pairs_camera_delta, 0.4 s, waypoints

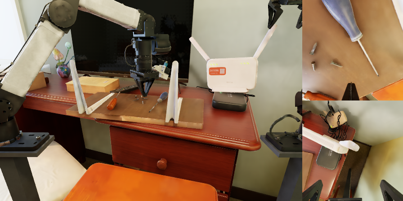R 462 -262 624, 2 68 74, 100 0 -3, 95. L -24 -27 690, 1 94 35, 58 28 -76, 2. Camera 289, -1 -94 -35

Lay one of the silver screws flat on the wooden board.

R: position x=+0 y=+0 z=+0 | L: position x=-3 y=+7 z=-3 rotation rx=-0.5 ry=-37.8 rz=-14.1 grip=-2
